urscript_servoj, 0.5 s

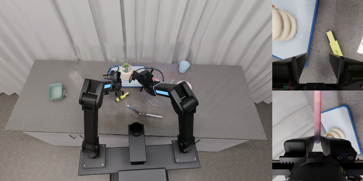R joints 29 112 62 10 23 -42, 467 -73 201, 79 -1 -61, -53 49 -69, 14. L joints -16 124 70 -10 3 -113, 442 105 99, 38 -19 -90, -92 -15 -36, 48. Camera -148 28 1116, 49 -3 -87, -6 -100 0
servoj([0.4995, 1.9631, 1.0856, 0.1715, 0.4041, -0.7360]) # right
rq_move(213) # right
servoj([-0.2868, 2.1673, 1.2290, -0.1803, 0.0596, -1.9787]) # left
rq_move(112) # left

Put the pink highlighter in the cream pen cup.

servoj([0.5661, 2.1685, 1.4168, 0.3021, 0.4595, -0.0419]) # right
rq_move(255) # right
servoj([-0.1699, 2.2104, 1.1365, -0.2320, 0.2443, -2.3717]) # left
rq_move(111) # left
